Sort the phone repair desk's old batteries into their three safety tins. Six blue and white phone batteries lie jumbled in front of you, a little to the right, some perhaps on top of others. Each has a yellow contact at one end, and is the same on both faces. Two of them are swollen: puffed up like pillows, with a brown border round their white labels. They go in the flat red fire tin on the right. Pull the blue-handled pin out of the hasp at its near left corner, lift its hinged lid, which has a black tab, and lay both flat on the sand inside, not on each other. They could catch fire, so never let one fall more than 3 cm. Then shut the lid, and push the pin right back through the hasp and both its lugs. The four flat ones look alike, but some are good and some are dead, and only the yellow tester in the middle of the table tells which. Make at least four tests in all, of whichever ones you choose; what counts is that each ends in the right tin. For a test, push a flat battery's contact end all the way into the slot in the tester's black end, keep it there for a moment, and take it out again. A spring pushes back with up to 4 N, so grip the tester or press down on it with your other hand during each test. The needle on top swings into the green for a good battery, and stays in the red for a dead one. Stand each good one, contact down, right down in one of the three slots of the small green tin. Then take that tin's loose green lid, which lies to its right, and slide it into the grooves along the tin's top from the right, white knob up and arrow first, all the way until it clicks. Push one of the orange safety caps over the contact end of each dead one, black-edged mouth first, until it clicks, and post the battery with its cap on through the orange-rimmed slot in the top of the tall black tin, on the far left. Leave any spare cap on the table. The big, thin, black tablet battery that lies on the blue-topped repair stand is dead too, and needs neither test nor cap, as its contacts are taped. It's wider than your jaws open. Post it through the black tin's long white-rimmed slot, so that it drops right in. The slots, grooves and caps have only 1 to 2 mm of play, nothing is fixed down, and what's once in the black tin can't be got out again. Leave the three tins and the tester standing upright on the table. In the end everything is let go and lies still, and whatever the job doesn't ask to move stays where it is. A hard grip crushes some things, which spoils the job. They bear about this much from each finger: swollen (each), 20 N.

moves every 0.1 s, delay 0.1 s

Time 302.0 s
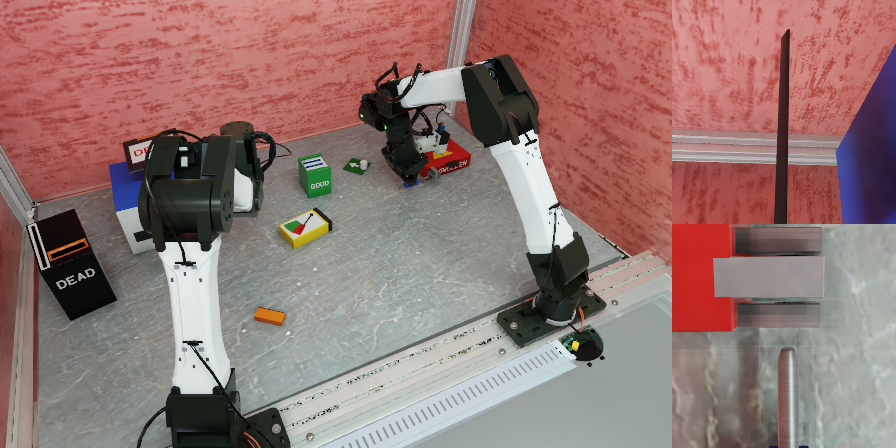C542 R542669474526595518547504412012 L408621440416510554516598507004

R506500504501502500500 L448465478516510465496
R506500504501503500500 L459480472514512457496
R506500504 L472494458514509448496
R505500503 L481499447514505442496
R504500503 L491495436516498442496
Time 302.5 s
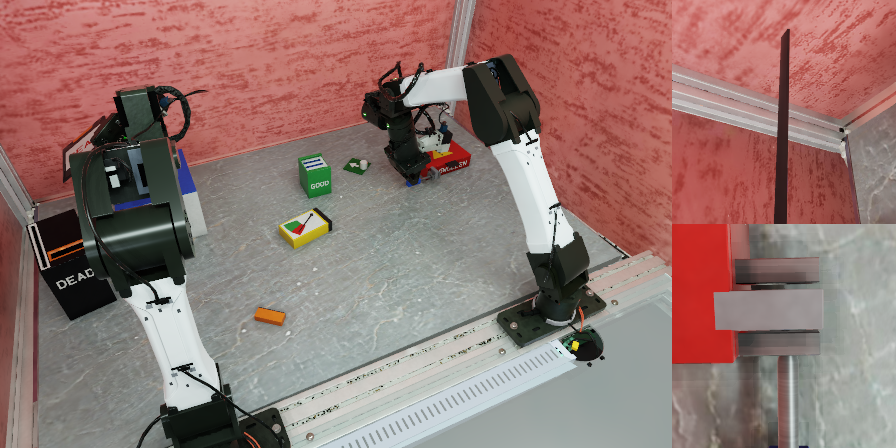C542 R543669475526595518546504411012 L388614422432543559565573522004

R503500502 L497489430518493444496
R502500502 L505484429519489448496
R502500502 L510481431519486451496
R502500502 L514479440518486459496
R502500502 L514478448517487466496
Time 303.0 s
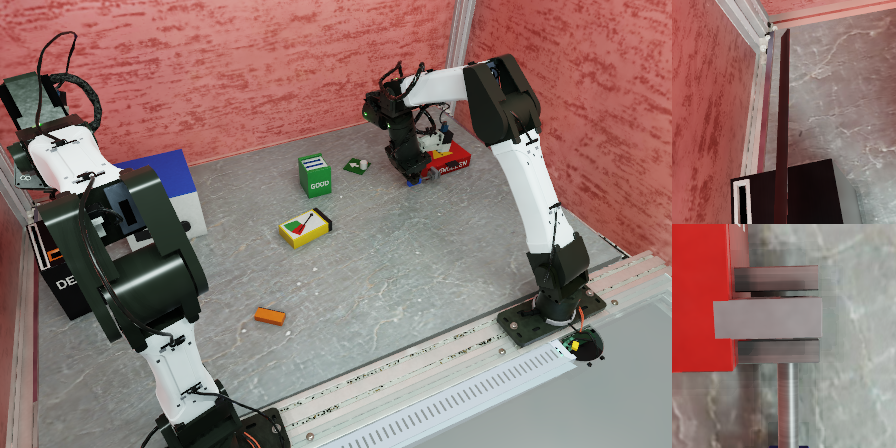C542 R543669475526595518546504411012 L385609395450566557585524547004

L512481464514491477496
L509481475511494485496
L507483491509498493497
L505484499507501498497
L504483503506502502497
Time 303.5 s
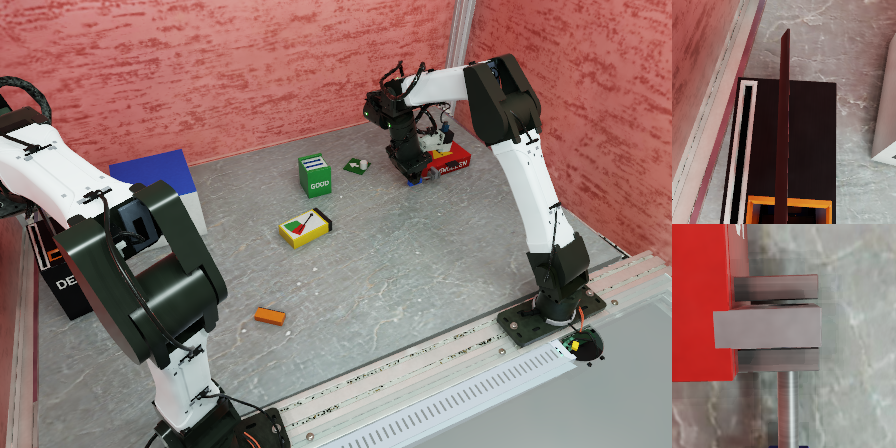C542 R544669476526595518545504411012 L388608384460572557581499559004

L501481504506502504497
L500480504506502505496
L499480504506502505496
L499481504505502505496
L498484503504501505496
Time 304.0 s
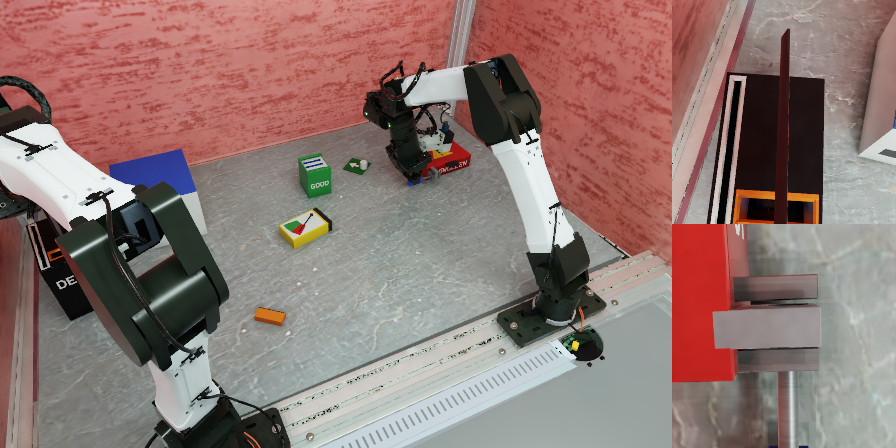C542 R544669476526595518545505411012 L389605384460570559581497558004

L497491503503501504496
L497497502
L498501501
L499504500
L500505500
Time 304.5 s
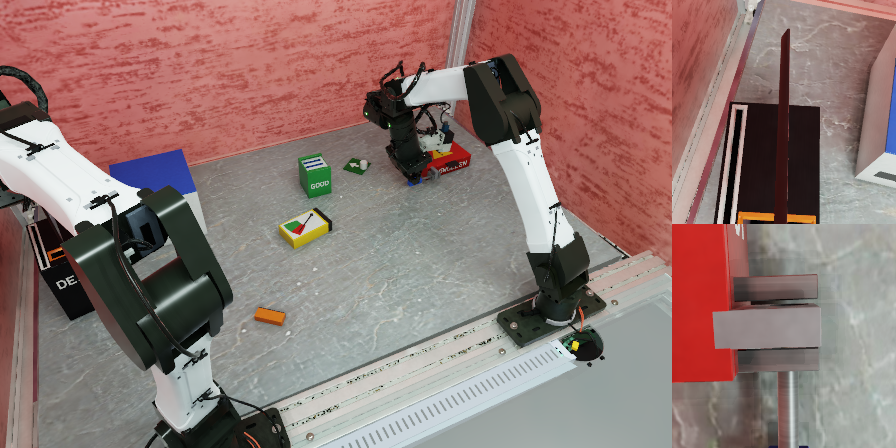C542 R544669476526595518545505411012 L388602385458567562582498558004

L500505499
L500505499
L500505499
L501505499
L501505500
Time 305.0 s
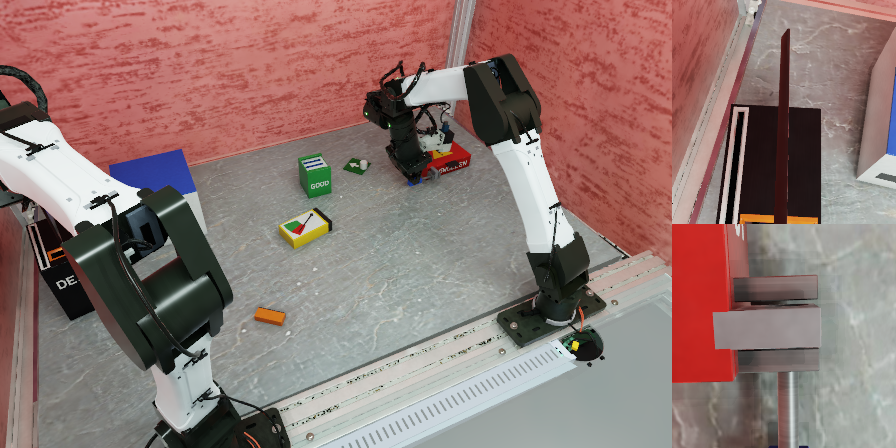C542 R544669476526595518545505411012 L388602385458567562582498558004

L501504500
L500502500
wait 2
R501500502500499500500 L495504499
R503500503500497500500 L489506499
R507500505500497500500 L478511497501500501496
R511500507500497500500 L469515497502501502496
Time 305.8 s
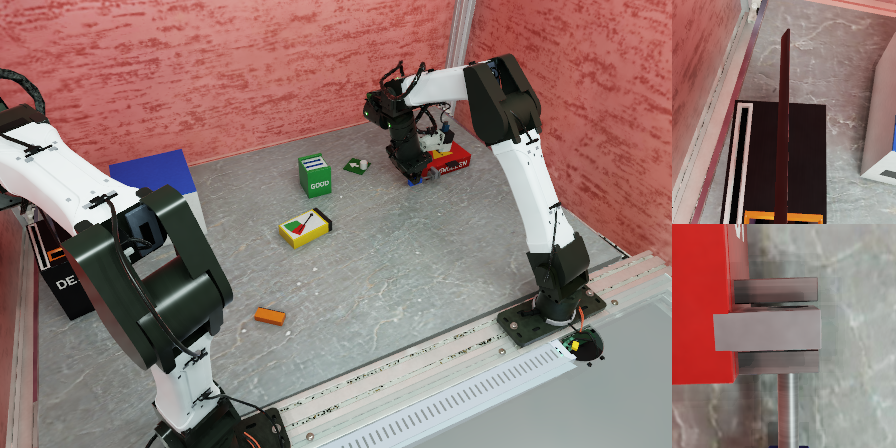C542 R544669476526595518545504411012 L385603384458567561581499558004

R514500507500497500500 L472517499503502502496
R514500507500496500500 L479514502503502502496
R513499505500496500500 L489511506503503502496
R512499504500497501500 L494509507503503502496
R510499503 L495511506502502502496
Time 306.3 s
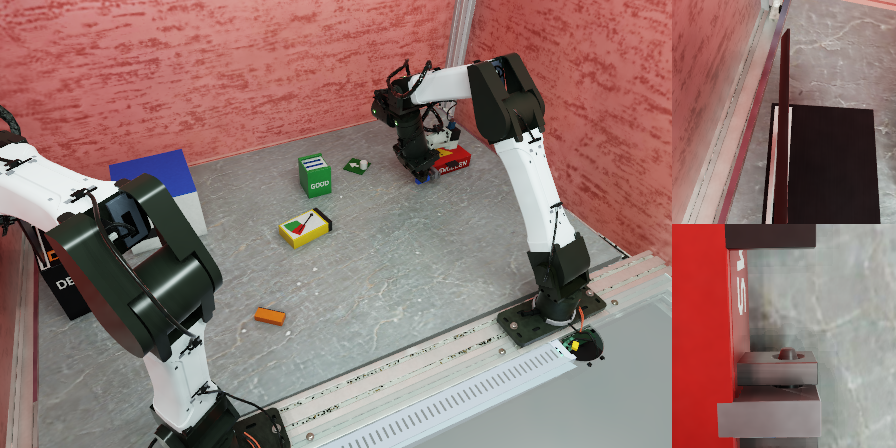C542 R550669478528594518547502412012 L378611382457566562582498558004

R508499502 L495513504
R506499501 L495512504
R506499501 L495511505
R505499501 L493506509
R505499501 L491503512
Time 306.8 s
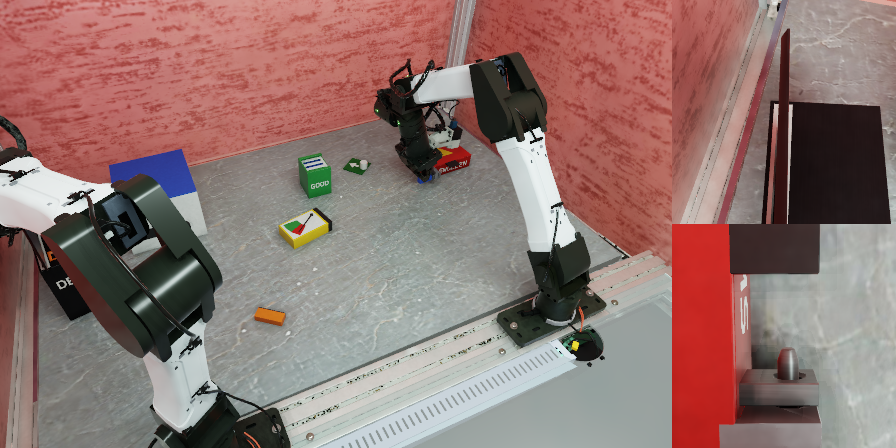C542 R550669478528594518548502412012 L377615383457565563582499557004

R505499501 L489501514
R505499501 L488498514
R505499501 L489498511
R505499501 L491497509
R505499501 L494497506
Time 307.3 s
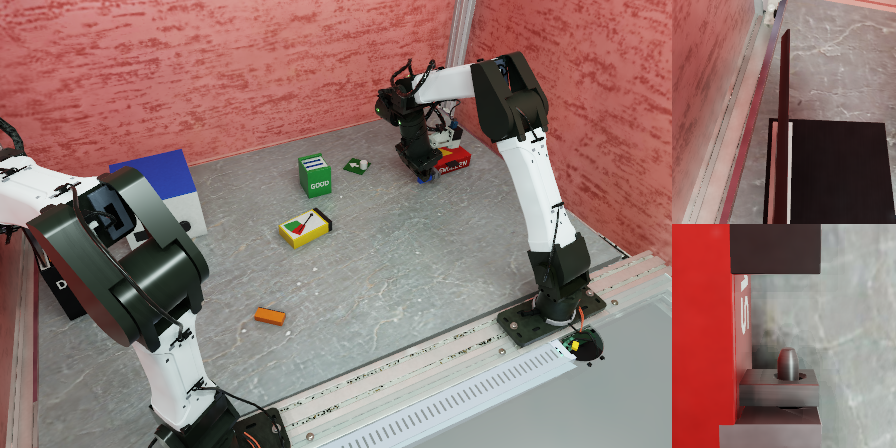C542 R550669478527595518548503412012 L375616386458565563583498556004

R505499501 L495496505
R505499501 L495495504
R505499501 L495495503
R505499501 L495495503
R505499501 L495494504
R505499501 L496495503
R505499501 L496495503
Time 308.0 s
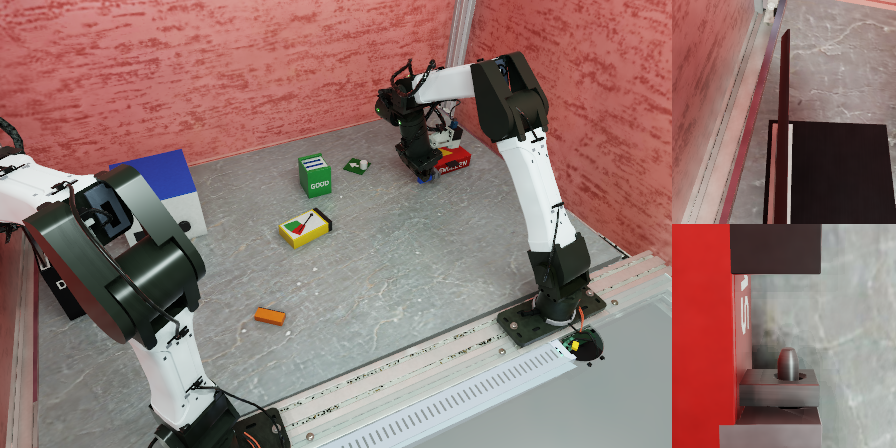C542 R550669478527595518548503412012 L374616387458566563582498557004

R505499501 L496496502
R505499501 L496496502
R505499501 L496496502
R505499501 L497496502
R505499501500500501522 L498498501
R505499501500500501522 L500501499
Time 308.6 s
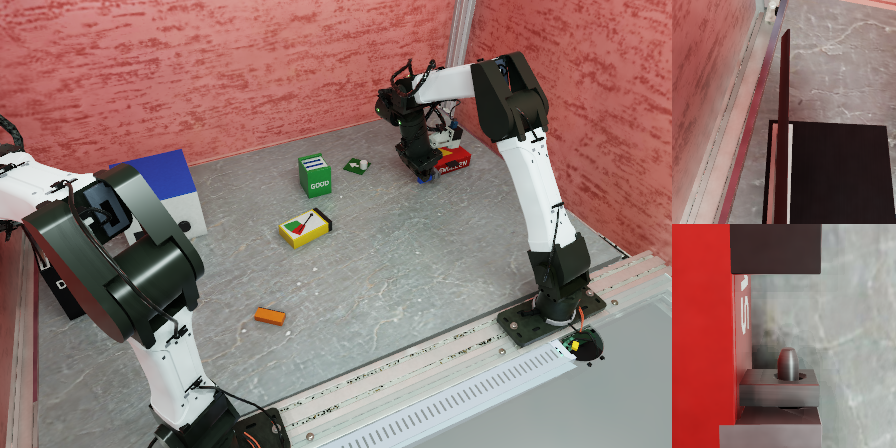C542 R550669479526595518548504412018 L374616387458566562582498557004

R506499498499500500515 L501505497501500501496
R502497492 L503509495
R501491489497499498500 L505513493
R501485488496499498500 L507516492
R500475486496500497500 L510523489501500499496
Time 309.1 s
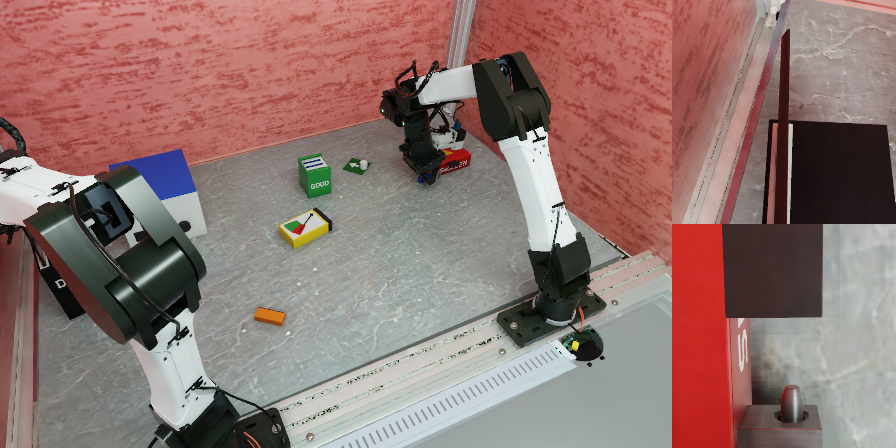C542 R552670479527595517547503412033 L374617387456564564582499557004

R500465486496500497500 L512530487
R497456485496501498500 L512534487501500498496
R496450483496501497500 L511536487501500498496
R486445489499501499500 L510537487501500497496
R475442494502500501500 L510536488502500497496
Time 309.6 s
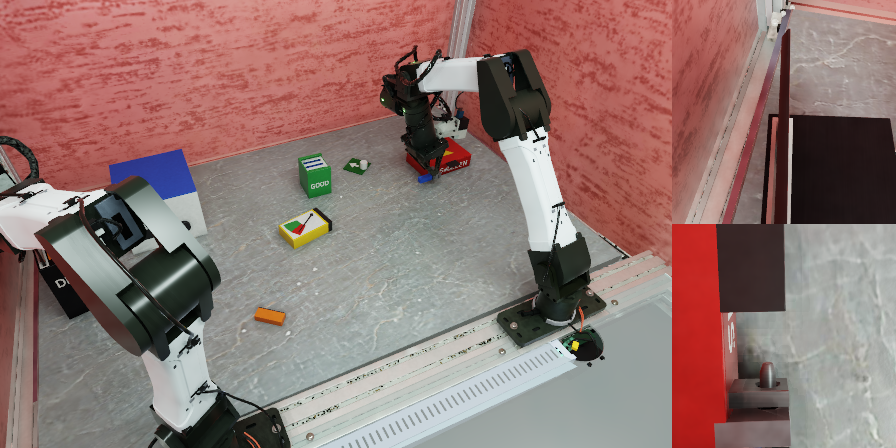C542 R553659478529595514547499412033 L375623385453557568582500557004

R473452497503499502500 L507525490503500499496
R478470495501499501500 L505514494504500501496
R490494489496500498500 L504507494
R496507488494500497500 L505504495
R497509488494500497500 L505503494
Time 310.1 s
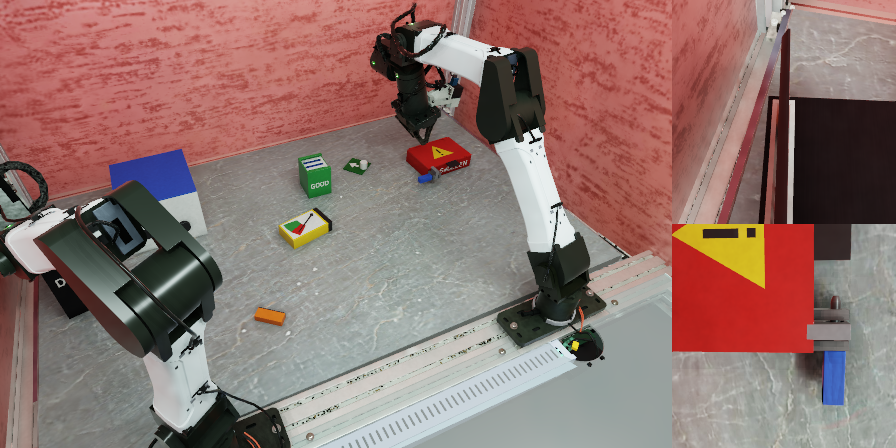C542 R545644481524594522548509413033 L375628385452553570582499557004

R496507490495500498500 L505503494
R495506490496500498500 L505503494
R495506491496500498500 L505503495
R495505493497500499500 L505503495
R496503495 L505502495
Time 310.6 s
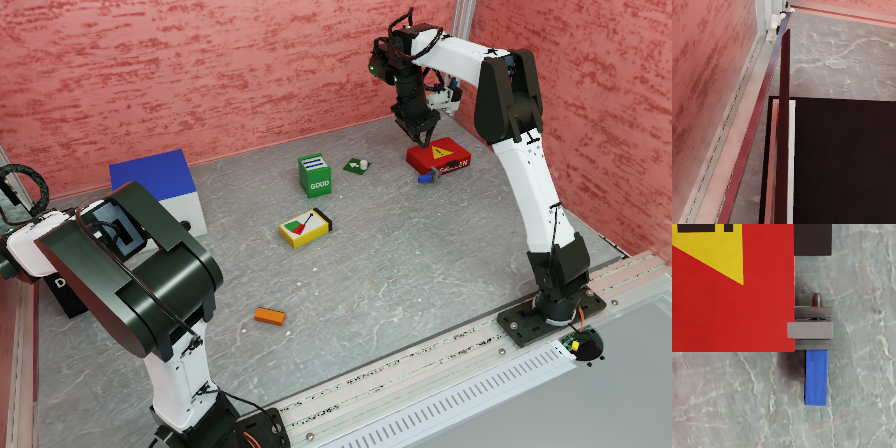C542 R545646479526595519548505412033 L375628385452552570582499557004

R498500498 L504502496
R499498499 L503503497
L503505498
L503506498
L503506498
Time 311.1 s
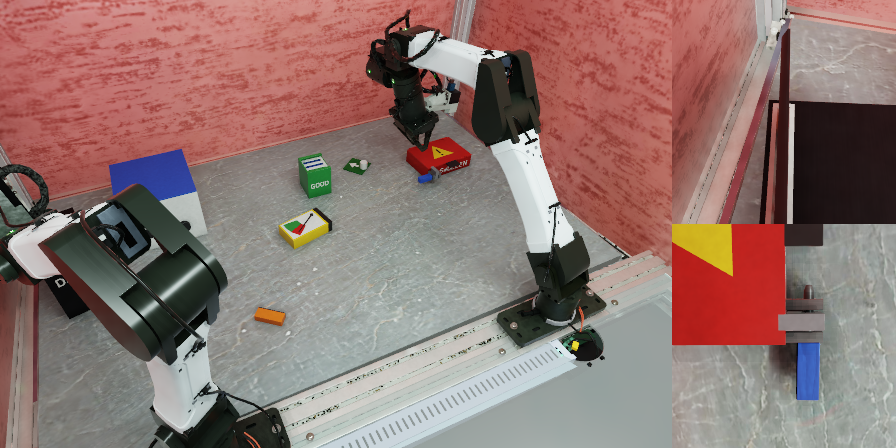C542 R545646478526595518548504412033 L376627384451551571582499557004

L503506498
L503506498
L503506498
L503506498
L502506498
L502506498
L502506499
L502506499
L501506499
L501506499
L501505499
L501505499
L501504499
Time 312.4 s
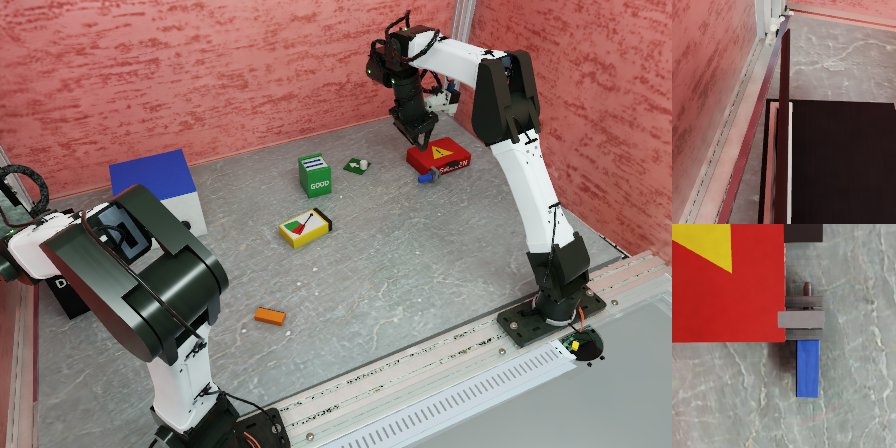C542 R544646478526595518548504412033 L376627384452552571582499557004

L501504499
L501503500
L501503500
R485502516507487495500 L501503500499501500521
R470505531514475490500 L501503500499501500521
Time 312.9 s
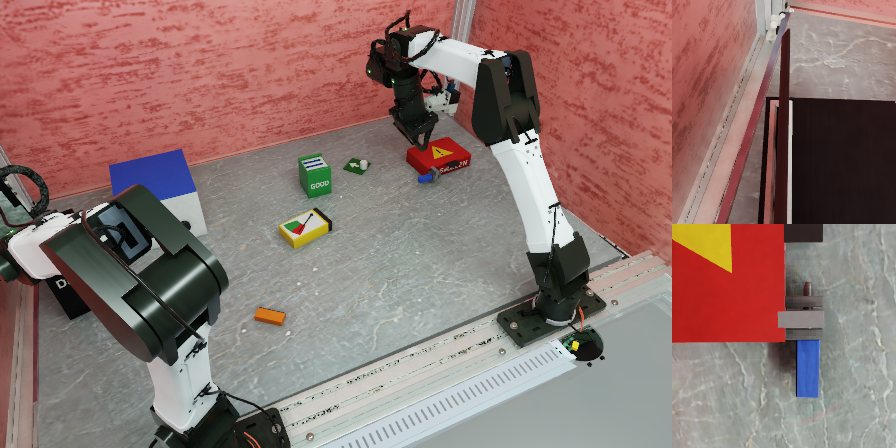C542 R544646479526595519549504413033 L377628383452553570582498557008

R448512536517465485500 L499500501500501501517
R434524533517461481500 L494488505503501505500
R431532522515463480500 L492484507504501507500
R433534513514467480500 L492484507504500506500
R449525508511475484500 L493485506504500506500
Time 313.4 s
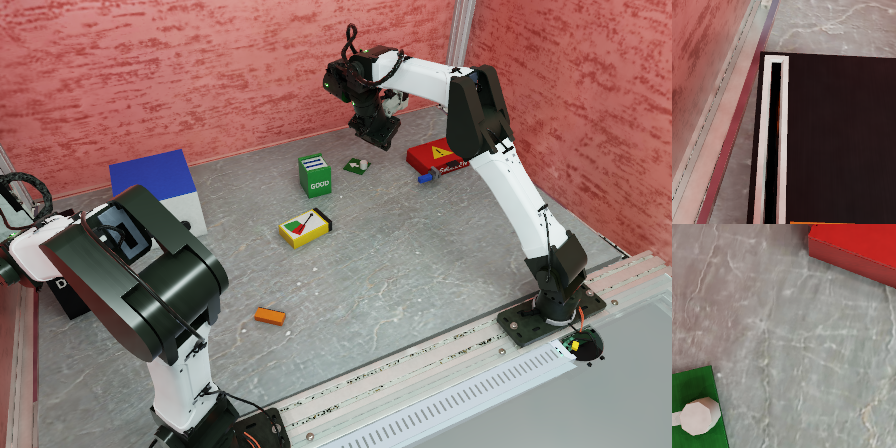C542 R517652484523585547583507445033 L378631382454557568582497557024

R461518508510482488500 L494487505503500505500
R482511509507490492500 L495490504503500503500
R495507510505496494500 L497493503
R503506511504499495500 L498496502
R504508510503500495500 L500498501
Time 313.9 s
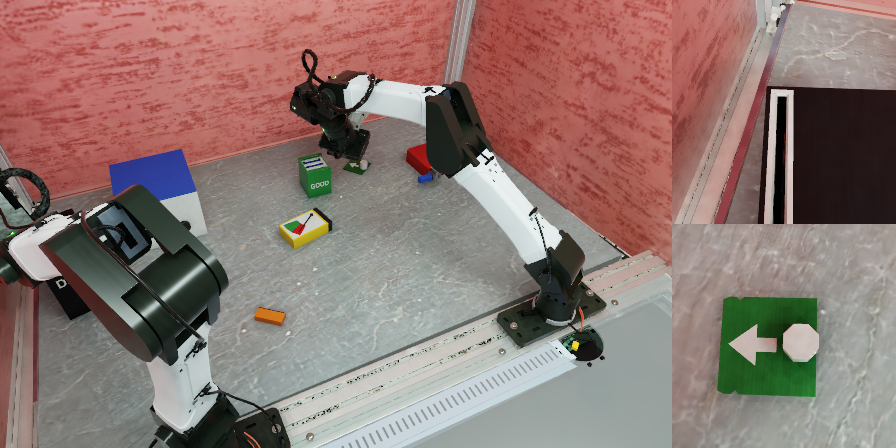C542 R505654484520580557592506461033 L376628383452553570582499557024

R505510508502500495500
R505510508502500496500
R505510506501501496500
R504507504
R504505502
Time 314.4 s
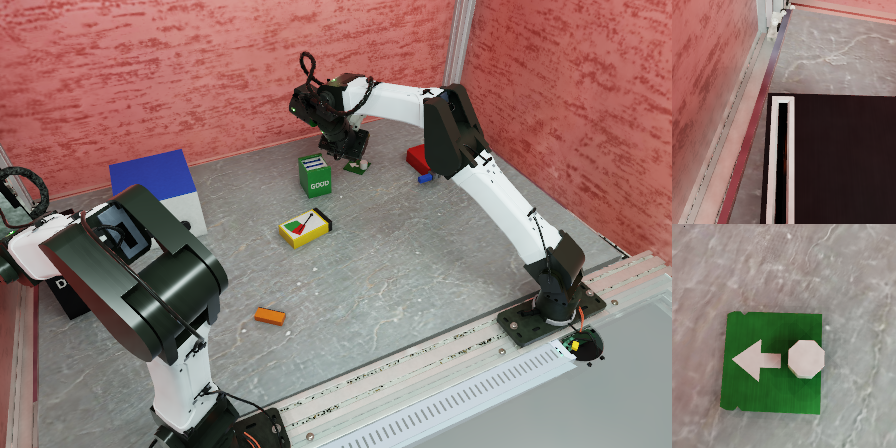C542 R506656486522578558592503461033 L376628383452552570582499557024

R503501501 L501502500
R501497500 L501502500
R501496499
R500497499
R500497499
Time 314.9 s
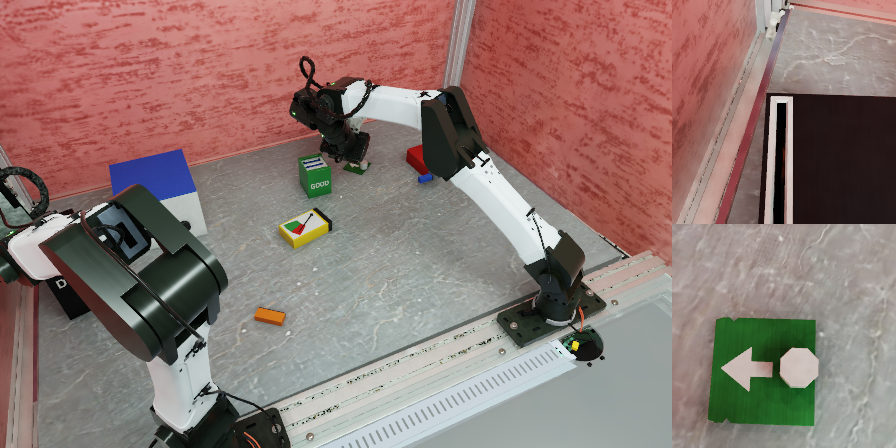C542 R507657486524578558592502460033 L376628384452552570582499557024

R499497499
R499497499
R499498500
hold
hold
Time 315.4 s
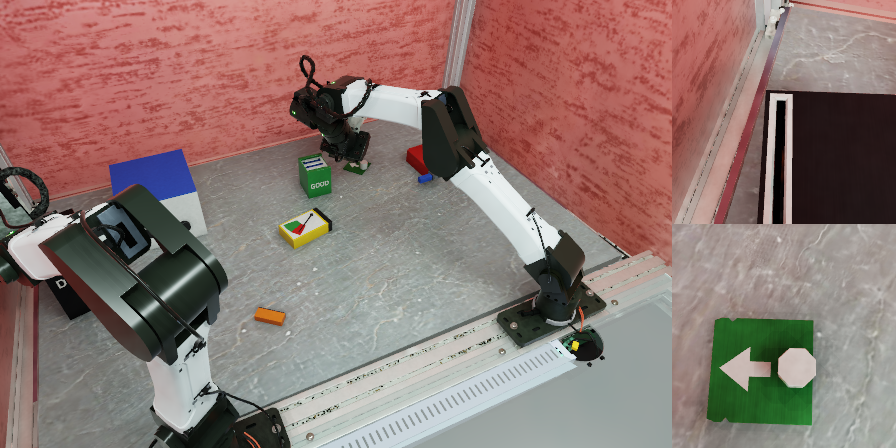C542 R507657486524578558592502460033 L376628383452553570582498557024

hold
hold
hold
R504503506 L506502496498501498516
R508507512500501501500 L512504492496502496516
R514513523500502501500 L515494486497502497509
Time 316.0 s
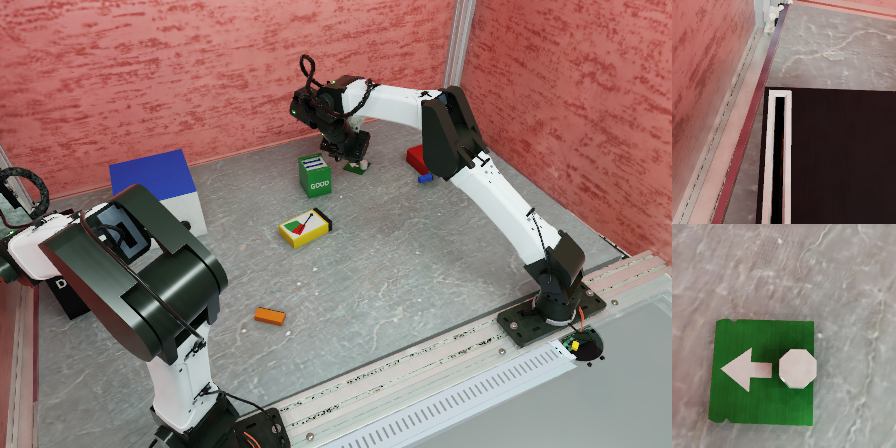C542 R507656487524578558592502460033 L377630383454555570582497557039

R519520530499503501500 L517481481
R516525527 L514469479501501504500
R509530520 L512465480502500506500
R500530510 L508473485501500505500
R495527504498497501500 L506482489500501504500
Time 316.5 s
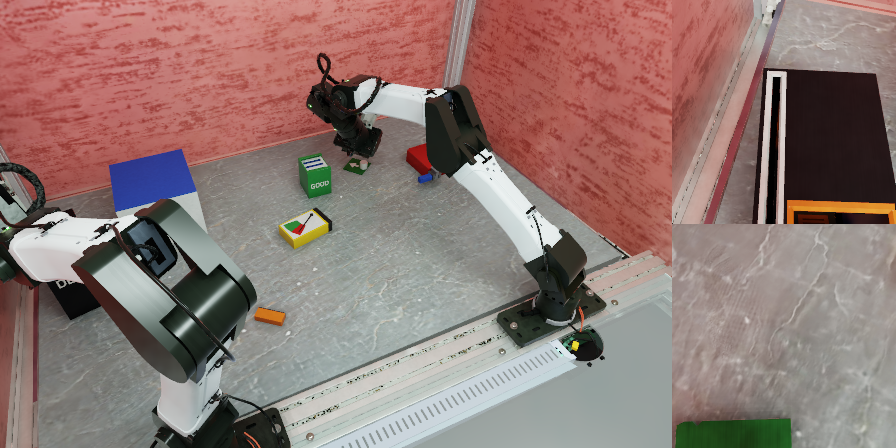C542 R516661497527577558589503454033 L382621377453554570582497558040

R494528500498497500500 L503490493
R495529499498498500500 L503495495
R496528499497498500500 L502494496
R497526498497498500500 L502493497500501503500
R497521498497498500500 L501493497500500503500
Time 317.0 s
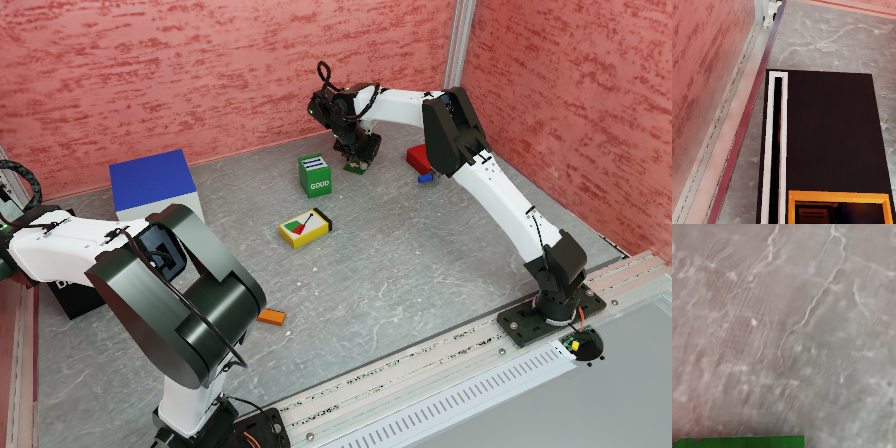C542 R515665498526577559589504455033 L383621376454555570582496557040

R497518497497498500500 L501493497500500503500
R497516497497498500500 L501493497500500503500
R497516497497498499500 L500496498
R498516496497498499500
R499515496497498499500
